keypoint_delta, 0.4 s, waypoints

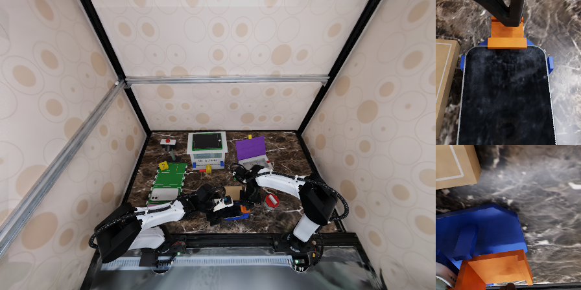R 152 829 282, -6 96 -29, 99 2 -15, 0. L 29 818 264, 71 70 7, 12 -2 -99, 94. Camera 887, 0 76 64, 100 0 0

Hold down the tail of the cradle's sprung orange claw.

R499524501500499498500499498 L512512502502501501497498509
